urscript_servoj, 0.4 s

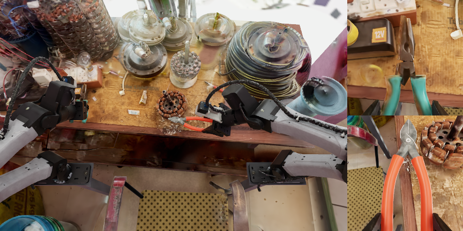R joints 48 69 41 -26 -21 -23, 158 -134 118, 9 65 -76, 98 -19 -5, 54. L joints -26 52 39 -47 -14 -22, 222 335 129, 54 -1 -84, -1 -100 0, 57. Camera -149 -19 909, 40 0 -92, 0 -100 -1
servoj([0.8358, 1.2091, 0.7069, -0.4490, -0.3742, -0.4049]) # right
rq_move(107) # right
servoj([-0.4568, 0.9085, 0.6735, -0.8141, -0.2372, -0.3846]) # left
rq_move(99) # left

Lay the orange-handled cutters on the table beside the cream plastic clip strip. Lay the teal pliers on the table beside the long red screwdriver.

servoj([1.0012, 1.3800, 0.8469, -0.2528, -0.1939, -0.1905]) # right
rq_move(220) # right
servoj([-0.4560, 0.9031, 0.6729, -0.7998, -0.2510, -0.3840]) # left
rq_move(209) # left
